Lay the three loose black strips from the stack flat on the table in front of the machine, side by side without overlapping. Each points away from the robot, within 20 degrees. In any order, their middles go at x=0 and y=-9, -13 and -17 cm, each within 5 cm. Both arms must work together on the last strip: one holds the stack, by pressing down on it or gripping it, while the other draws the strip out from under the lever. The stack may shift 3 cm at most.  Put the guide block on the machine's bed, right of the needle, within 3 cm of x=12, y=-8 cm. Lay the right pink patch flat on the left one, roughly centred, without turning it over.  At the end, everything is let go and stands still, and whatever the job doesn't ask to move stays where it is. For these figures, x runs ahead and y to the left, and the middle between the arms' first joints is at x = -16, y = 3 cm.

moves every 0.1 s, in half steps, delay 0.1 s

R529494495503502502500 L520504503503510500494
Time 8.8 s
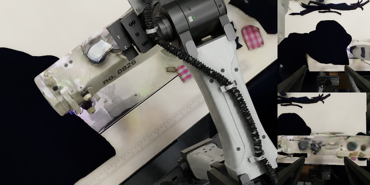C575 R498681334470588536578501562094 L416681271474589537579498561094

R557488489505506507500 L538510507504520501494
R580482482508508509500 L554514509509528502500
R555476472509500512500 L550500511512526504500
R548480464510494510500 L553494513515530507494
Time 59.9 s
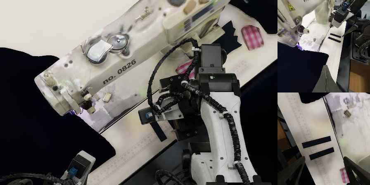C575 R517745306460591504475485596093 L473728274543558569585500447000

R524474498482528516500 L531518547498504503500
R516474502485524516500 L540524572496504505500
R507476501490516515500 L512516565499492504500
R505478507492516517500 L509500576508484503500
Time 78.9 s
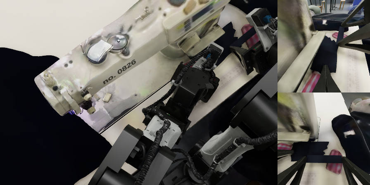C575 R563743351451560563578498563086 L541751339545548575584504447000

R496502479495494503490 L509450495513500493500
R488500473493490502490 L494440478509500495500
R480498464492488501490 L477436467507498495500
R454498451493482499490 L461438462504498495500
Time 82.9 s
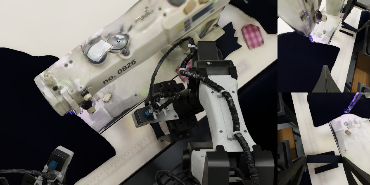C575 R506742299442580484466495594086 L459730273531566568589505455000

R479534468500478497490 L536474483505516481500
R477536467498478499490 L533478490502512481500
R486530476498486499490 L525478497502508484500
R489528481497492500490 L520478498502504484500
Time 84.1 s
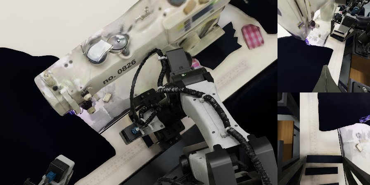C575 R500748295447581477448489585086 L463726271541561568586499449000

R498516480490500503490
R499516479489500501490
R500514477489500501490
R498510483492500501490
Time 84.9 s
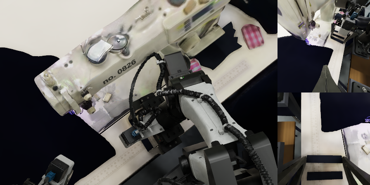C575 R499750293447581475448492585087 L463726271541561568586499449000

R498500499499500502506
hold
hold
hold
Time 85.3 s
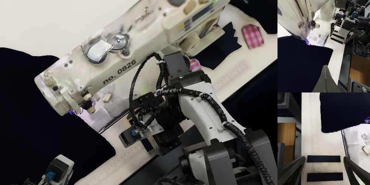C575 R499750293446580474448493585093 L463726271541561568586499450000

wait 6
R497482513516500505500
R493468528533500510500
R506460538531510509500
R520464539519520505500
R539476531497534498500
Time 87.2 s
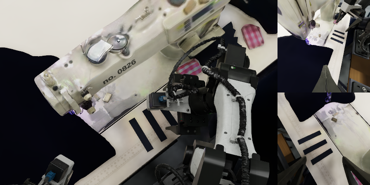C575 R516742307439579505499493600087 L463726271540561568586499450000

R554472545488544516494
R555476553494542518493
R558480558498542519500
R545482550498532516500
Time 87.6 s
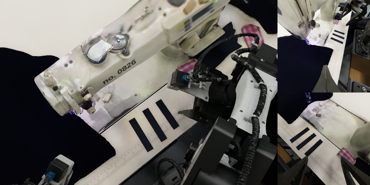C575 R525740315437575517524499597078 L463726271540561568586499450000

R551486552502532514500
R560488560506534512500
R563492556506534512500
R568496559507536508493
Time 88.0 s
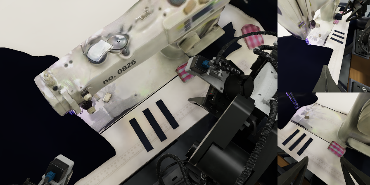C575 R533739321435571528541501591078 L463726271540561568586499450000

R573500559507538508493
R570500557507536508500
R577504560508538506500
R580506563508540506500
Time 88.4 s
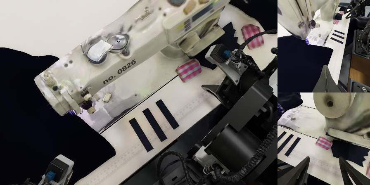C575 R542741328438567541556502583071 L463726271540561568586499450000

R577504560508536503500
R580504563508538503494
R584504568510542503494
R579504562508540503500
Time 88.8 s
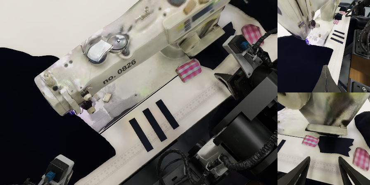C575 R551743334445565552570502571067 L463726271540561568586499450000

R580502563510540503500
R579500562511538506500
R577498560512536504500
R561496548510528503500
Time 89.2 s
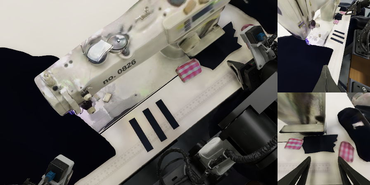C575 R560745341455563563582502557066 L463726271540561568586499450000

R555496543510522503495
R549498538510518503495
R547504534508516503500
R544500532507514501500
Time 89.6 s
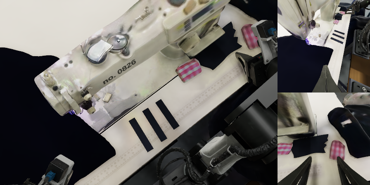C575 R565746345459560569587503549061 L463726271540561568586499450000

R542498530508512499500
R541496529508510499500
R541496529508510499500
R541496529508510499500
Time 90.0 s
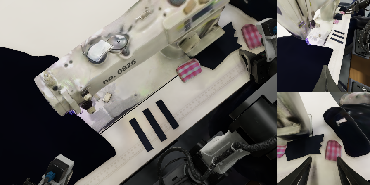C575 R568747347462559571589504545061 L463726271540561568586499450000

R539494528508508496500
R534494524508506496500
R530492521508504496500
R526492518505504497500
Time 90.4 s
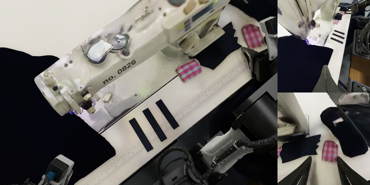C575 R569748349463558572590504542061 L463726271540561568586499450000

R525492517505504497500
R525492517505504497500
R520494513505502497500
R512496507
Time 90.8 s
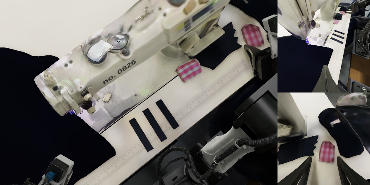C575 R572747350465557574591503541061 L463726271540561568586499450000

R505498504
hold
hold
hold
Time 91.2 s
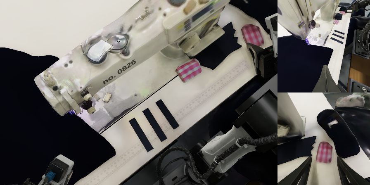C575 R573747351465557575591502541061 L463726271540561568586499450000

hold
R498514506
R495530513500502500500
R493534512
R492532507
R487530500
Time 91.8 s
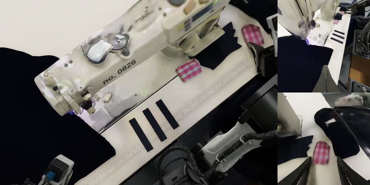C575 R575750353467556576592501539061 L463726271540561568586499450000

R482534496
R482528494
R481522492
R480524490493500502500
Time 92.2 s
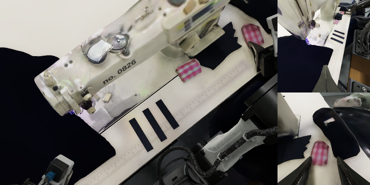C575 R575751354467554577592500539061 L463726271540561568586499450000

R480524490492500501500
R479524488492498501468
R479524488492498501468
R486522489492500501484
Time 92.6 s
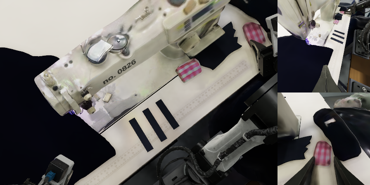C575 R574751354466553578592500539038 L463726271540561568586499450000

R490522487490502500500
R490522487489502501500
R490522487489502501500
R498494493495502493500
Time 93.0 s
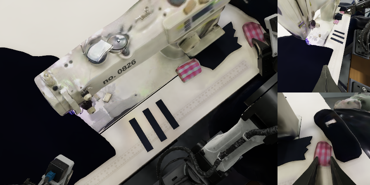C575 R574751354467553578592499540030 L463726271540561568586499450000

R504466498501502486500
R504468498501502486500
R504470498501502488500
R504474501502500491500
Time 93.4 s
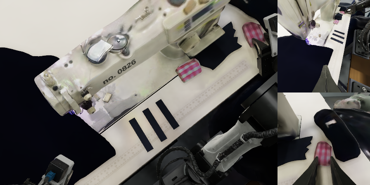C575 R574750354469554578592496539030 L463726271540561568586499450000

R503478500502500494500
R503478500
R503478500
R502480501
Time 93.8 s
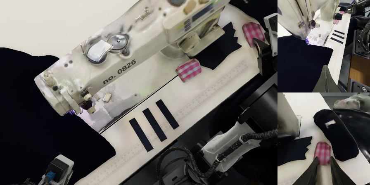C575 R574749354469554578592496539030 L463726271540561568586499450000

R500486500
R500494500
hold
hold
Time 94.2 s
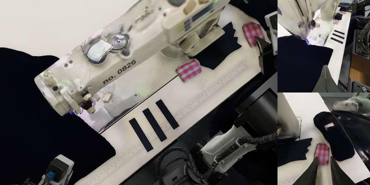C575 R574747354470554579592494539030 L463726271540561568586499450000

hold
hold
R499504502499506502514
R498508503496510502514
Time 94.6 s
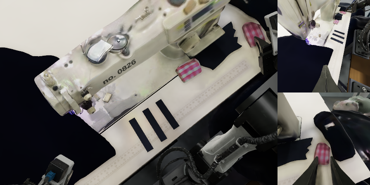C575 R574747354470554578592494539033 L463726271540561568586499450000

R498512506496518505525
R505508509498522503518
R511500511502520501509
R517492514504514498500
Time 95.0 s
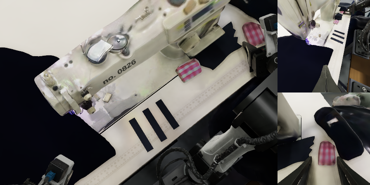C575 R571751353472557577594499534060 L463726271540561568586499450000

R519490512505510497500
R517490511505506497500
R513490510505504497500
R511492509505504497500
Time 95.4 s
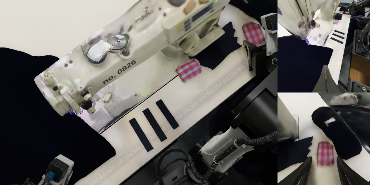C575 R572751353475557578595499531060 L463726271540561568586499450000

R509492507505504497500
R506494505
R503496502
hold
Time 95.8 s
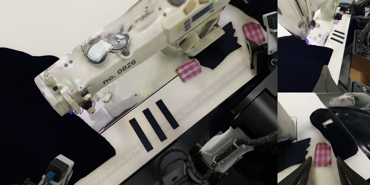C575 R573750354477556580596497529060 L463726271540561568586499450000

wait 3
R497508498498500503500
R498514496
R497516498496500505500
R495520496493500505500
R495526493492500507500
R495528493492500507500
